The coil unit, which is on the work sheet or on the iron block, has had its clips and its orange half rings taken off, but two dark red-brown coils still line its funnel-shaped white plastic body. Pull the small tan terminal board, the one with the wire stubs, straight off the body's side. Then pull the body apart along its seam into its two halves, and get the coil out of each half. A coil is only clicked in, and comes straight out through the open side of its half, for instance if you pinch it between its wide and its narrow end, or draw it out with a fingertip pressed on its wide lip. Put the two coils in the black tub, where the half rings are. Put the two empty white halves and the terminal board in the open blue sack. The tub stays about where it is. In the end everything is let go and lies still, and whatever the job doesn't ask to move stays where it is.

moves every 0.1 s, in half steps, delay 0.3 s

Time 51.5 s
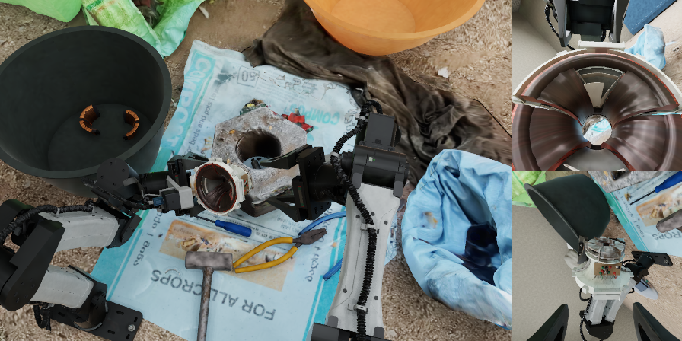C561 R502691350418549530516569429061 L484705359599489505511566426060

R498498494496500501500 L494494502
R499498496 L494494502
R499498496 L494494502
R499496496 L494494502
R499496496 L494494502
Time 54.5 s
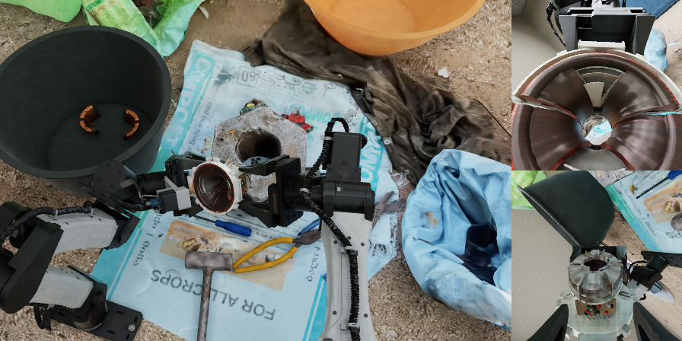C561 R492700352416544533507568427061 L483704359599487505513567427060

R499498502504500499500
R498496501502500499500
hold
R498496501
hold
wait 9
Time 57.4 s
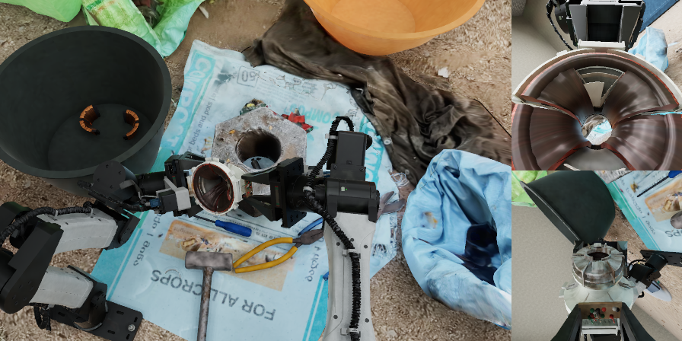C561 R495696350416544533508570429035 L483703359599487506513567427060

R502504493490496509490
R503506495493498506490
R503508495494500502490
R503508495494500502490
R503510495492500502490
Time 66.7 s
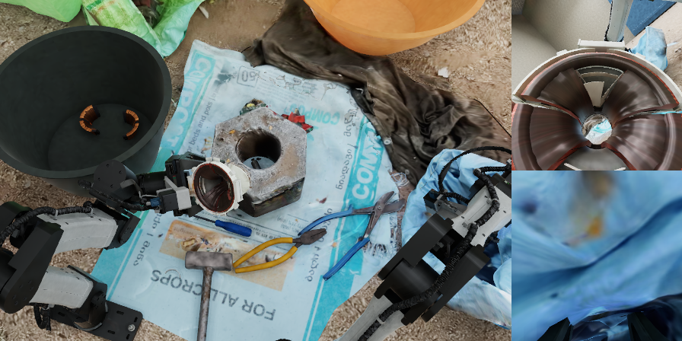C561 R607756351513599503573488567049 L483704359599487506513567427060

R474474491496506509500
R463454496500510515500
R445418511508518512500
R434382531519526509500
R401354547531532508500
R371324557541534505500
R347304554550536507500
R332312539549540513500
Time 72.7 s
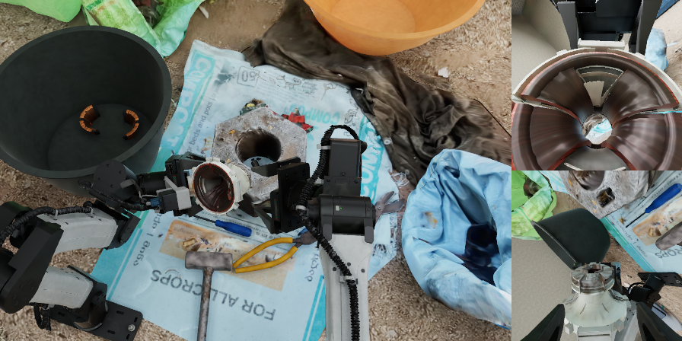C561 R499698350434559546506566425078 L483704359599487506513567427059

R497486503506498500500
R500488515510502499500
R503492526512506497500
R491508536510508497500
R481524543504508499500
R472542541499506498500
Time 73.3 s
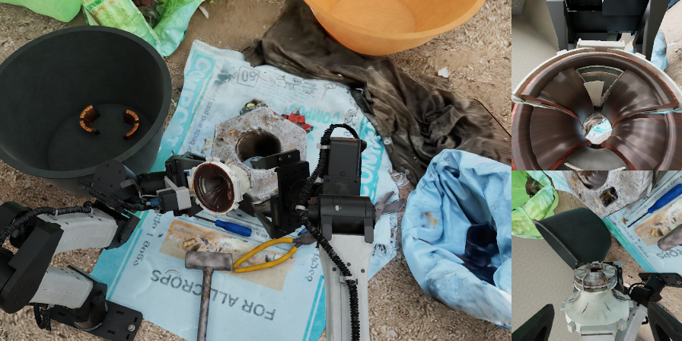C561 R499697351434558548507568427088 L483704359599487506513567427059

R474558539493506496500
R478562531490508494500
R482558526490508494500
R493550519493508496500
R500544515493508496500
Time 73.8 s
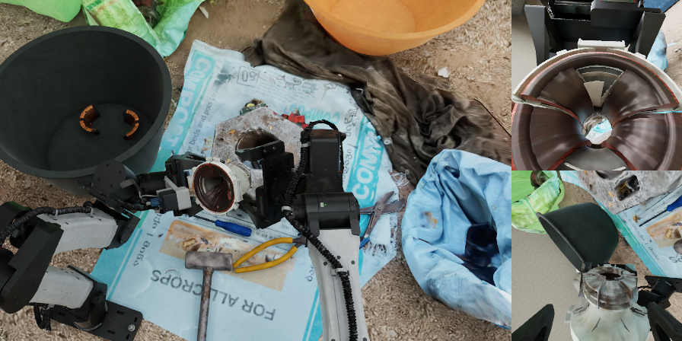C561 R492699356432555548508571430088 L483704359599487506513567427059

R507540510493508496500
R508536508494506493500
R507526502495504495500
R505520496495502497500
R505520496495502497500
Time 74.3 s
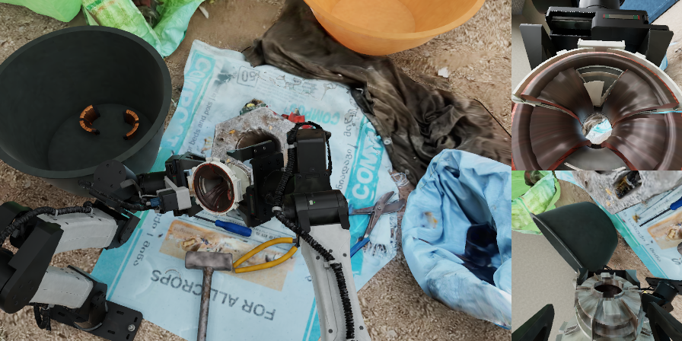C561 R489702358432555548507570429088 L483704359599487506513567427059

R505520496495502497500
R505520496495502497500
R505520496495502497500
R505520496495502497500
R505520496495502497500
R506516498495502497500
R506510498
R504506501
R504506501
R506508500
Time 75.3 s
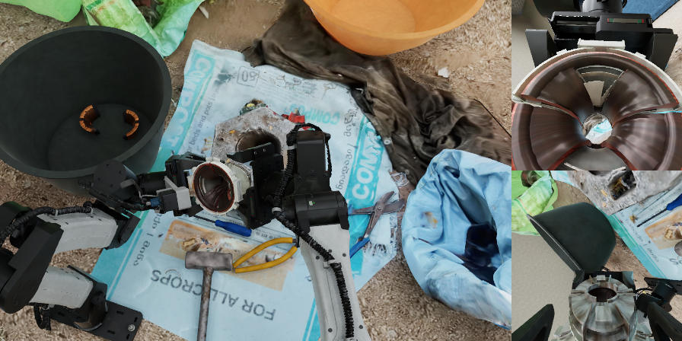C561 R489703357432556547507569428088 L483704359599487506513567427059

R506506500
R504508501
R504508499
R504508501
R506506500
R506506500
R504508501
R504508501
R504508501
R507508502
R507508502
R505508503
R504508501
R504508501
R505508503
R504508501
R504508501
R505508503
R505508503
R504508501
R504508501
R504508501
R504508501
R504508501
R502508501
R502508501
R502508501
R502508501
R502508501
R502508501
R502506499
R502504499
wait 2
R501502498498500501460
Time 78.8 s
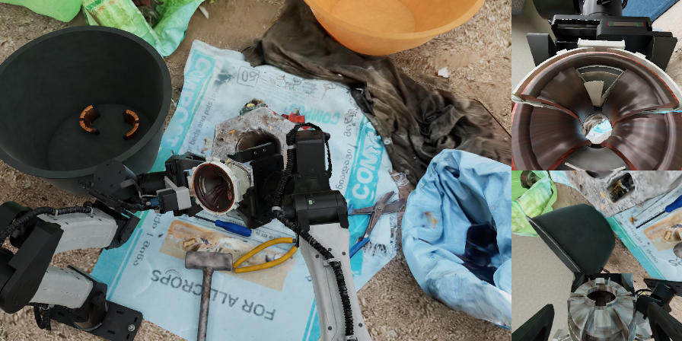C561 R489704358432557547508569428088 L483704359599487506513567427059

R501502498498500501460
R501502498498500501460
R502500499500500500460
R502502499498502501460
R502502499498502501460
R501504487496496501490
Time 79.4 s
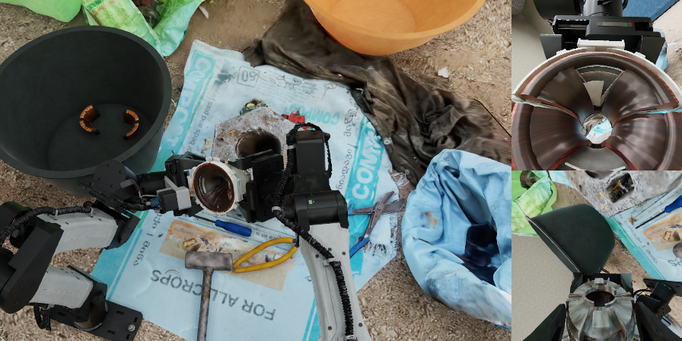C561 R489704358432557547508569428065 L483704359599487506513567427059

R498506478492492502490
R508492471495492504490
R518480462497490503490
R532470466501494502490
R542460472502498501490
R526448480507498504490
R509438487514496506490
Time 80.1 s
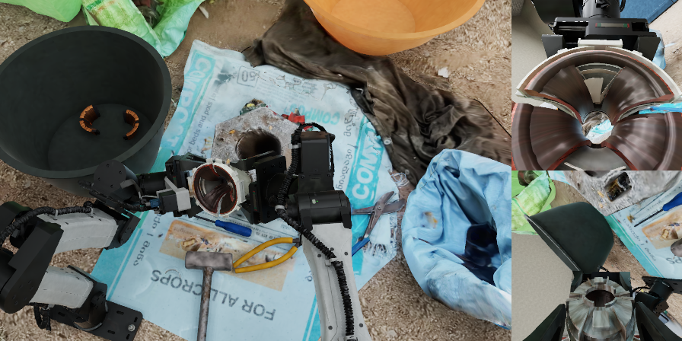C561 R491705356431557545508567426065 L483704358599488504512567427059

R495446489514494506490
R490450488512494507490
R493460496512496505490
R497466503509498504490
R497466503512498505490
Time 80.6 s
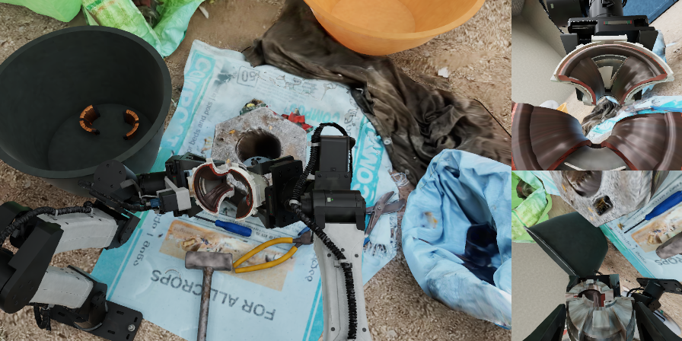C561 R497705354434560545508565424065 L483704359599487505512567427059

R497466503512498505490
R495466504512498505490
R494466502510498506490
R494466502512498505490
R494466502512498505490
R494466502510498506490
R494466502512498505490
R495466504512498505490
R494466502512498505490
R495466504512498505490
R495466504512498505490
R494466502512498505490
R495466504512498505490 L497500488504506499490
R495466504512498505490 L492500477506512498490
R495466504512498505490 L480504489503510497490
R494466502512498505490 L471512500499508498490
R494466502512498505490 L468476534498494494490
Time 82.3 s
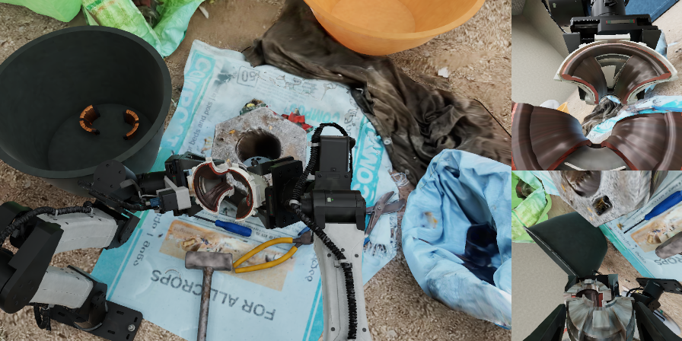C561 R497705354434561545508565424065 L483703359599487506513567427059

R495466504509498504490 L471434558501482487490
R490464503502500514490 L477384558511482480490
R486464502496502524490 L480350555518482474490
R478456502485502544490 L476338546518484474490
R472448504478504560490 L472338541514484475490
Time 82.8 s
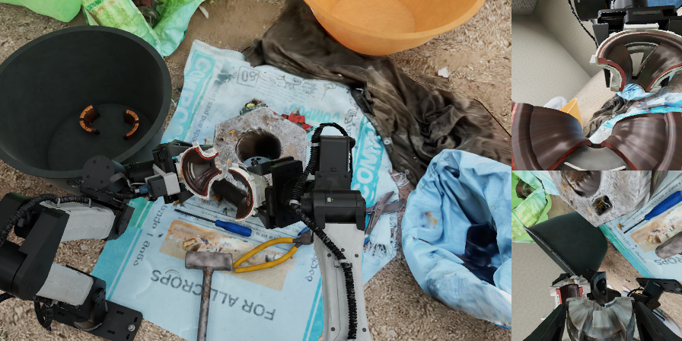C561 R497705354434560545508565424065 L478699367598482512521567429059

R456440500477496567490 L470344533506484476490
R443436491482486568490 L471348529500486477490
R444448487488482553490 L470350527493486477490
R453464486491482540490 L468350528489486476490
R466474491495486526490 L467356532479486477490
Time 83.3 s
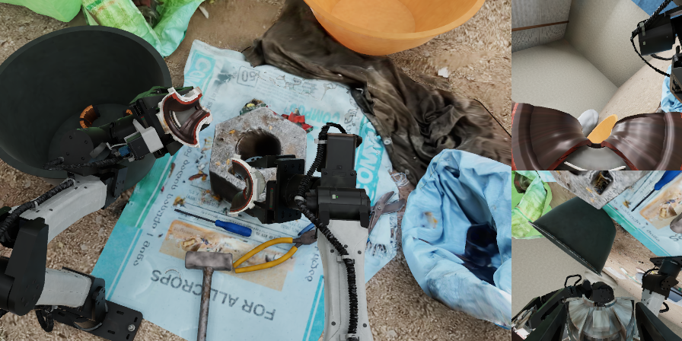C561 R494700354423548541492557418065 L473667375592463516539573444059

R475480493497490518490 L469360538469486480490
R486484496499494511490 L479382560451486483490
R493484496500498506490 L491406579435488485490
R493484496 L506450594421488493490
R493484496 L517488605410488498490
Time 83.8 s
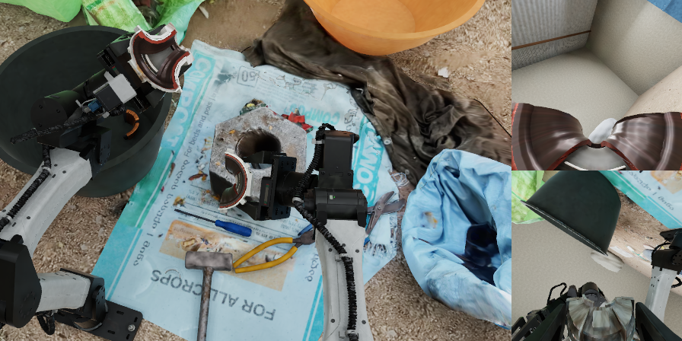C561 R489697353414537535487551415065 L468635379584450522553567449059

R493484496 L536552619399488510490
R493484496 L551602621393492518490
R493484496 L559646606393494524490
R493484496503496503490 L560670589396494529490
R493486496505496503490 L556682559403496534490
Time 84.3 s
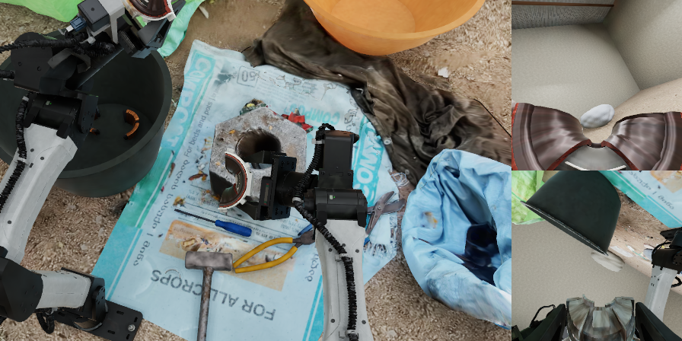C561 R489696353414537535487551415065 L468620391579459544560543433059

R495486497 L550680538412498533490
R498488499 L541680513419500535490
R498488499 L538676495423502536490
R498488499 L530674475425504538490
R498488499 L526670461427504537490
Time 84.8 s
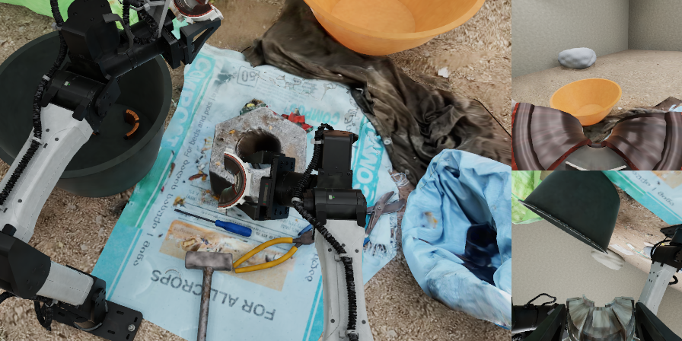C561 R488696353413536534487550414065 L478649406581505559558508419059

R498488499 L515676444426504540490
R498488499 L508682431424504540490
R498488499 L495676416425504542490
R498488499 L487672404425504544490
R498490501 L475668389424504546490
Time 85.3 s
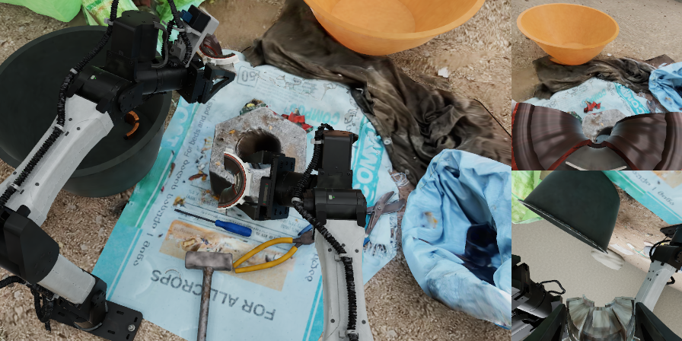C561 R488696353413536534487550414065 L482681403574548547561484422059

R498490501 L468662380424502546490
R500492500 L453648370422500549490
R500492500 L444636362423498551490
R500492500 L432620355423494553490
R500492500 L422610349424490555490
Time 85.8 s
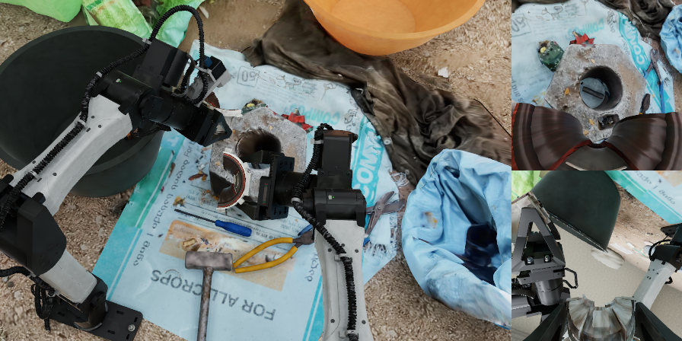C561 R488696353413535534487550414065 L479709389556580521568470433059

R500492500 L411588346430486555490
R500492500 L400570345435482556490
R500494500 L392558347440474559490
L385546350444466559490
L379536360456456558490
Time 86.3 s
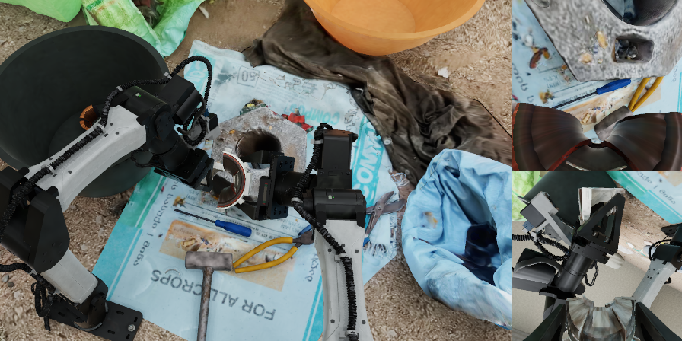C561 R488695353413535534487551415065 L467729368530595490582470451059

L376534369466448555490
L398542398480452541490
L421552425494458529490
L448562448493472519490
L469570465491484513490
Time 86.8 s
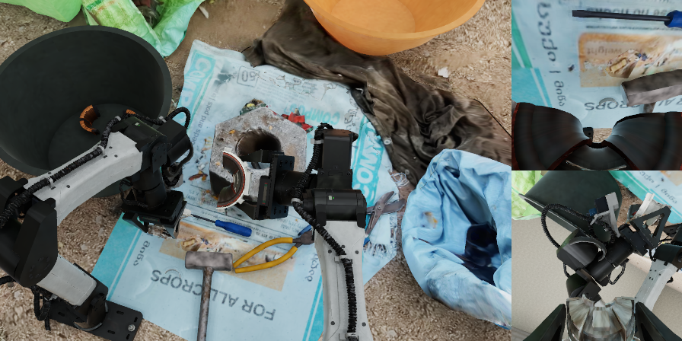C561 R488695352413535534487551415065 L448741347505596471597489479059

L482566474490494509490
L484562473488498508490
L483548469486500508490
L482538466486500508490
L482524466485500506490
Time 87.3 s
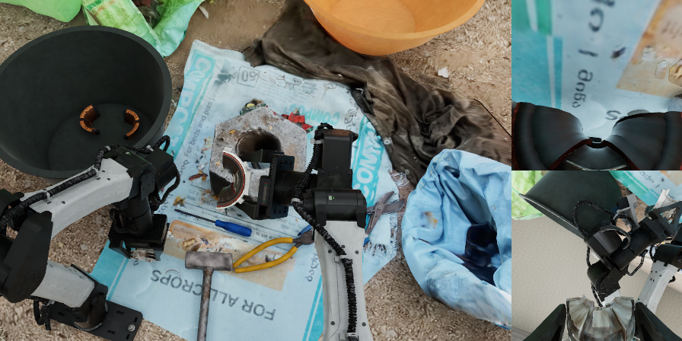C561 R488694352413535534487552415065 L440753341500596471600499494059

L481514464483502507490
L481506464483502507490
L481504464483502507490
L487498460483502505490
L491492459480504502490
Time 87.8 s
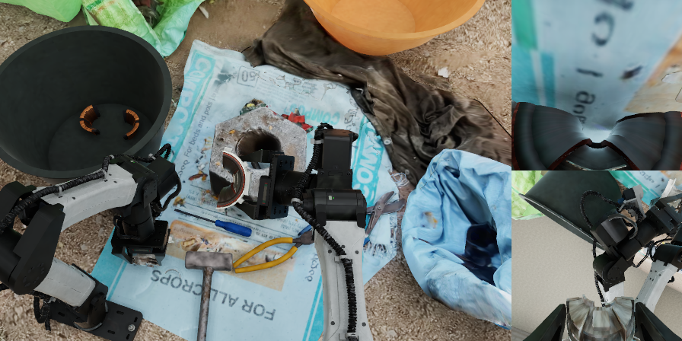C561 R488694352413535534487552415065 L439759340499596470600499495059

L491492459480504502490
L491492459482504501490
L489492460482504503490
L489492460482504503490
L489492460482504503490
L489492460482504503490
L489492460482504503490
L489492460482502503490
L487492462482502503490
L488494466484502502490
L492496473488502501490
L493496475488502501490
L493496477488502501490
L493496477490502503490
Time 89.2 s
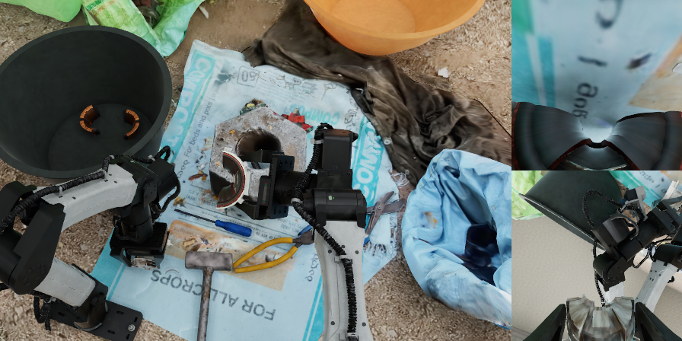C561 R488694352413535534487552415065 L439758338499595468600500495059

L493496477490502503490
L492496479490500503490
L492496477490500503490
L492496477490500503490
L492496479490500503490
L494496479490500503490
L494496479490500503490
L492496479490500503490
L492496479490500503490
L492496479490500503523
L494496479490500503523
L494496479490502503521
L495498481492500502500
L495498483492500500500
L496498485494500500500
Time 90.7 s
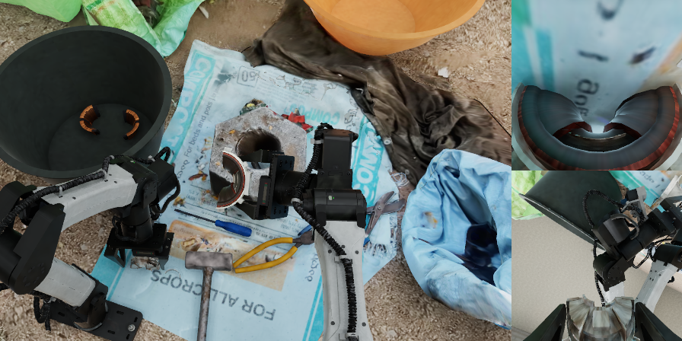C561 R488694352413535534487552415065 L438758338498594466600500495080

L496498485494500500500
L490490478488504503500
L486480473485506506500
L481458485488508508500
L478440502494508510500
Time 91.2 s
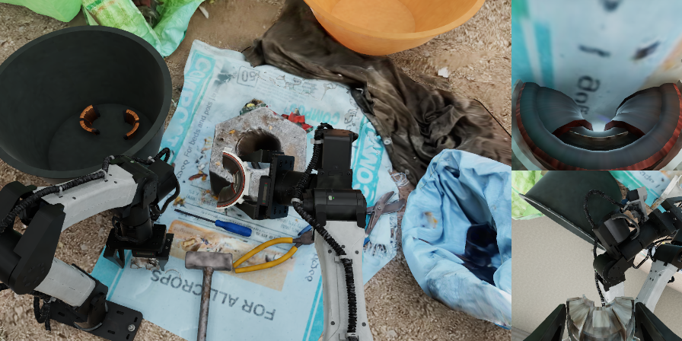C561 R488694352413535534487552415065 L438758337498594465600500495081

L497420519508520500500
L511408526519532493500
L545384504519540465500
L574364483513546444500
L588346488504530424500
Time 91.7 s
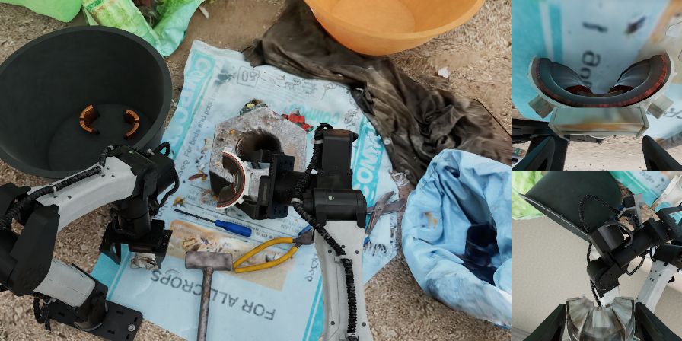C561 R488694352413535534487552415065 L438750337497593464599500490081

L597336498493514410500
L589344529487494404500
L584352553485482402500
L570356580498480397500
L566356600511480393500
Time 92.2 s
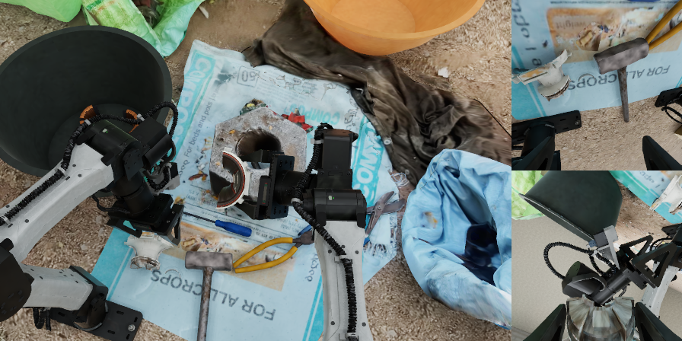C561 R488694352413535534487552415065 L453723342528592474589465473081

L546354589530484394500
L534348576547488395500
L525356545563496405500
L519358515577504414500
L525386472577514433500
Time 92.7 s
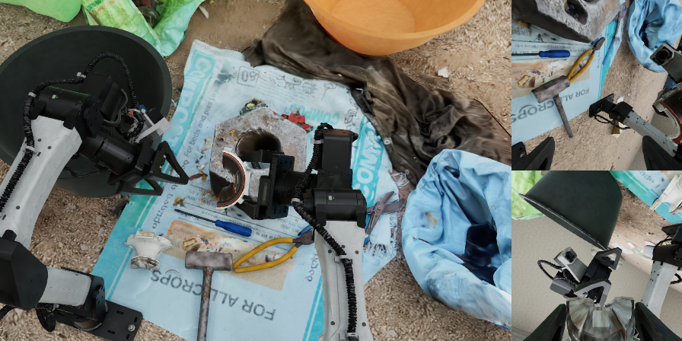C561 R488694352413535534487552415065 L461701357578561485560421488081

L530412450573518448500
L536448467553510468500
L541468491541502482500
L550474515530496487500
L559480531523490492500
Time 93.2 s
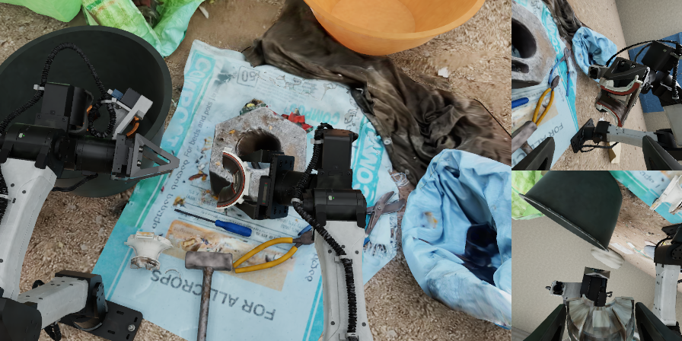C561 R488694352413535534487552415065 L464684355596529502527413459081

L562486522518492491500
L563488509516498491500
L549490511512498492500
L536492517510498493500
L522488525510494493500
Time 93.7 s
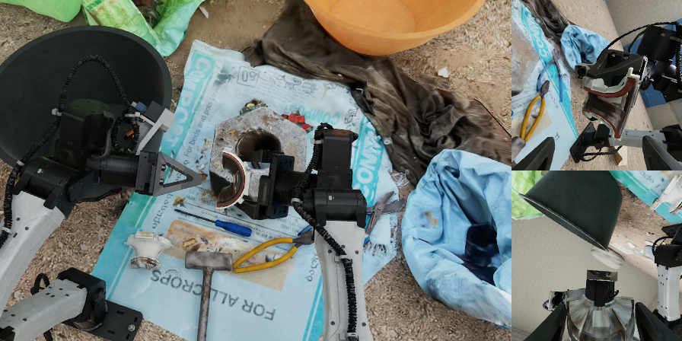C561 R488694352413535534487552415065 L474686351597526499522415452081

L515488525510494493500
L508476514514498492500
L505468505516502489500
L505470503516502491500
L505470505516502491500
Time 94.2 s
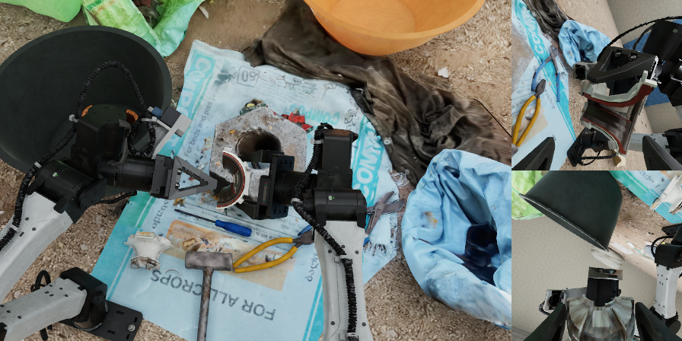C561 R488694352413535534487552415065 L479688350596526498522414454081

L505470505516502491500
L505470505516502491500
L505470505516502491500
L505470505516502491500
L505470505516502491500
L505472503516502491500
L504474501512502492500
L502480499509502493500
L502484499507502496500
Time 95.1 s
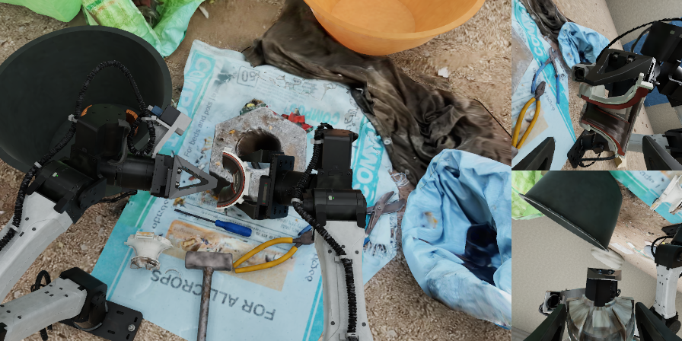C561 R488694352413535534487552415065 L479687351597525498521415452081

L501486498505502496500
L499488498
L499490498
L501490498
L501490498
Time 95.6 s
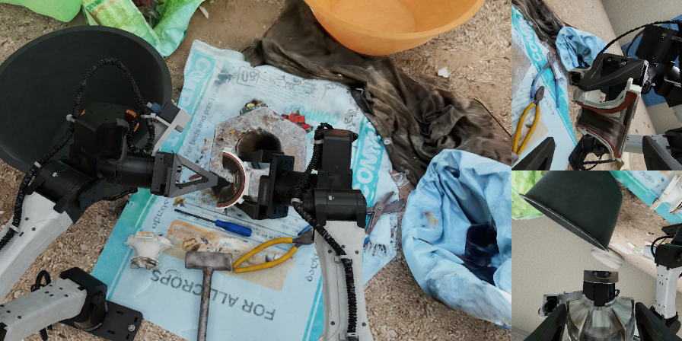C561 R488694352413535534487552415065 L479686351597524499520416449081

L501490498
L499490498
L499490498
L499490498
L501490498
L499492498
L499494498
L499494498
L499494498
L499496498
L499496498
L499496498
L499496498
L499496498
L499496498
L499496498
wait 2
L504488507507496496513
L509480516510494493513
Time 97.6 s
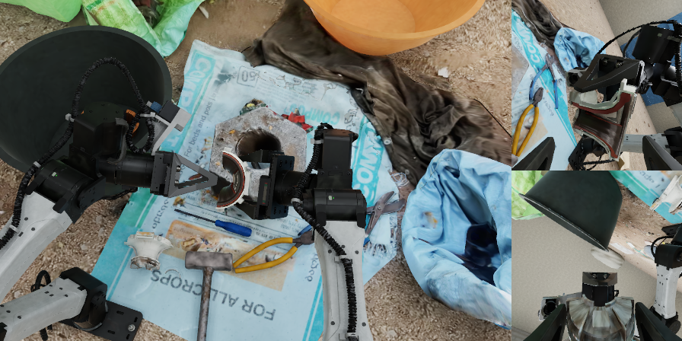C561 R488694352413535534487552415064 L479685351597523498519417448081

L519488522509492493507
L528502527503492495500
L538516525498492499500
L543532525492490502500
L540542518489492505500
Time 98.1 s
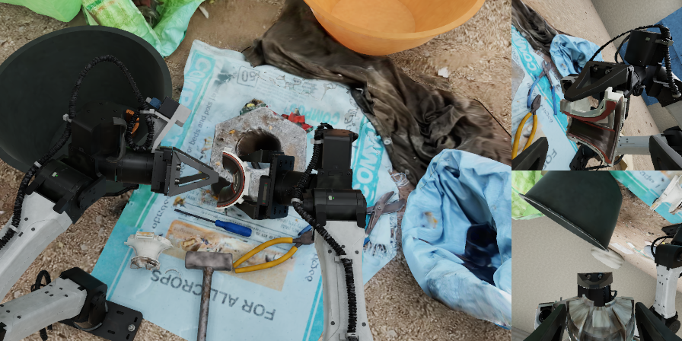C561 R488694352413535534487552415064 L481681351598519499514419443093

L533546515488492508500
L521542517488490508500
R497498497 L516540514488492508500
R495496495 L513538511488494508500
R495494495 L513538509489496505500
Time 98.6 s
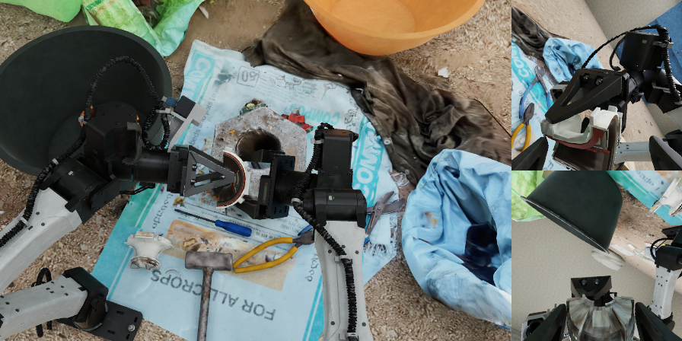C561 R488695353414536536487552415064 L487681351599517498512420441093

R494494493 L509532504489498505500
R494494493499496504490 L506526498491502505500
R494494493499496504490 L505526496491502505500
R494494493499496504490 L505526496491502505500
R494494493499496504490 L505526496491502505500
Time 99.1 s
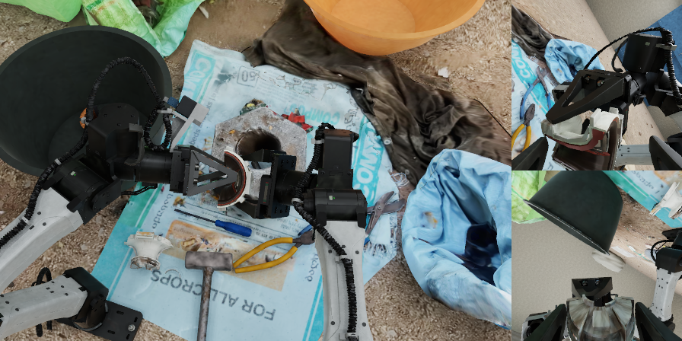C561 R488695353414536536486552416064 L488682352599517499513420442093

R494494493499496504490 L505526496491502505500
R494494493499496504490 L505526496491502505500
R494494493499496504490 L506526498491502505500
R494494493499496504490 L505524496491502505500
R494494493499496504490 L505524496491502505500
R494494493501496504490 L505524496491502505500
R494494493501496504490 L505524496491502505500
R494494493501494504490 L505522496491502505500
R494494493501494504490 L503522497490502507500
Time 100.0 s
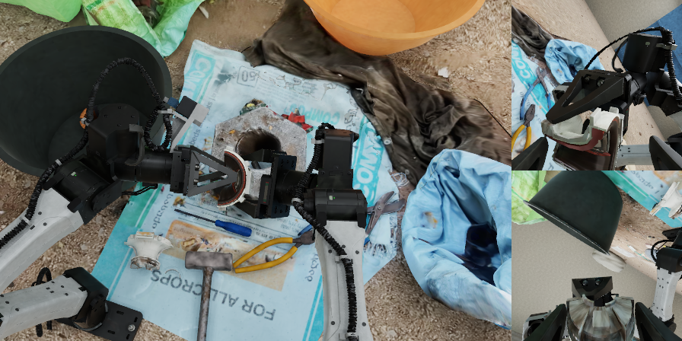C561 R489695353414537536486551415064 L488682352599516499513420441093

R494494493501494504490 L503522497490502507500
R494494493501494504490 L503522497489502505500
R494494493501494504490 L503522497489502505500
R494494493501494504490 L503522497489500505500
R494494493501494504490 L505522496490502507500
R494492493501494504490 L507524496491502507500
R494492493501494504490 L509524493491502505500
R494492493503496503490 L510526493491502505500
R494492493503496503490 L512526492491500505500
R493490496505494503490 L510522493491500505500
R490490494505494503490 L509522493491502505500
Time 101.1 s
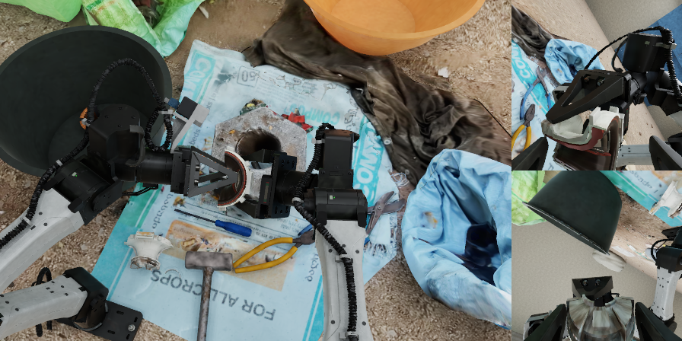C561 R489696353414537536485550414064 L488682352599516499513420441093

R490488494505494503490 L506522492489502505500
R490488493505494503490 L506522492491504505500
R490488493505494503490 L506522492491504505500
R490488494505494503490 L506522492491504505500
R490488494505494503490 L506522492491504505500
R490488493505494503490 L506522492491504505500
R490488494505494503490 L506522492491504505500
R490488494505494503490 L506522492491504505500
R488488493505494503490 L506522492491504505500
R490488494505494503490 L506522492491504505500
R490488494505494503490 L506522492491504505500
R490488494505494503490 L506522492491504505500
R490488494505494503490 L506522492491504505500
R490488494505494503490 L506522492491504505500
R490488494505494503490 L506522492491504505500
R490488494505494503490 L506522492491504505500
R490488494505494503490 L506522492491504505500
R490488494505494503490 L506522492491504505500
R490488494505494503490 L506522492491504505500
R490488494505494503490 L506522492491504505500
R490488494505494503490 L506522492491504505500
R490488494505494503490 L507526490491504505500
R490488494505494503490 L509530489491504505500
R490488494505494503490 L513536486491504507500
R490488494505494503490 L515540485490502507500
R490486494507494504490 L513538486490504507500
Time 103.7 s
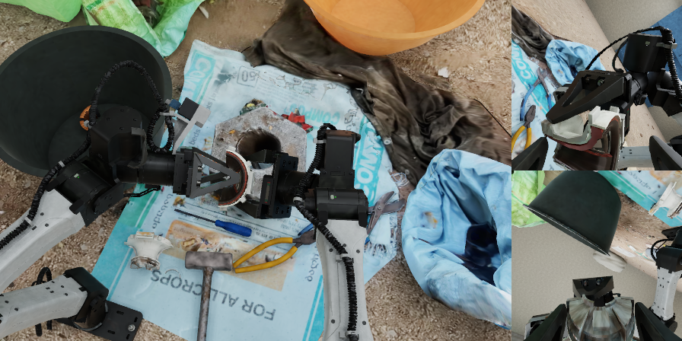C561 R489696353414537536485549414064 L488683352599516500513420441093

R488484493507492504490 L512536484487504506500
R488482493508492506490 L510534485487506506500
R488482493508492506490 L510532485486506508500
R486482494508492506490 L510532485486508508500
R486482494508492506490 L510532485486508508500
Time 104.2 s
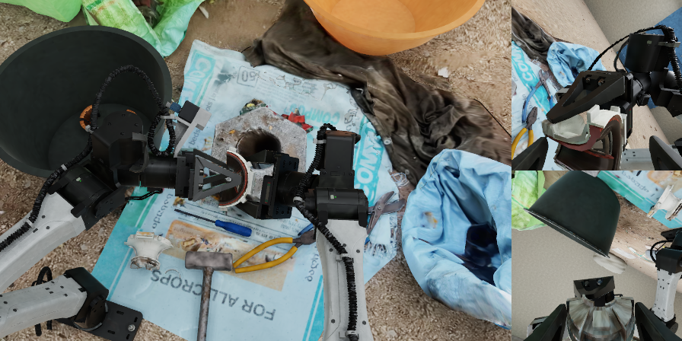C561 R490697353415539537484548414064 L489684352599516502514421440093

R486482494508492506490 L510532485486508508500
R486482494508492506490 L510532485486508508500
R486482494508492506490 L510532485486508508500
R486482494508492506490 L510532485486508508500
R488482493508492506490 L510532485486508508500
R488482493508492506490 L510532485486508508500
R486482494508492506490 L510532485486508508500
R486482494508492506490 L510532485486508508500
R486482494508492506490 L510532485486508508500
R488482493508492506490 L510532485486508508500
R488482493508492506490 L510532485486508508500
R486482494508492506490 L510532485486508508500
R486482494508492506490 L510532485486508508500
R488482493508492506490 L510532485486508508500
R488482493508492506490 L510532485486508508500
R486482494508492506490 L510532485486508508500
R486482494508492506490 L510532485486508508500
R488482493508492506490 L510532485483510507500
R488482493508492506490 L510532483481512507500
R486482494508492506490 L510532483479516506500
R486482494508492506490 L509530481476518505500
R486482494508492506490 L509528479476518505500
R488482493508492506490 L508526477478518504500
R488482493508492506490 L508526477481516505500
R486482494508492506490 L508526477483516505500
R486482494508492506490 L508526477483516505500
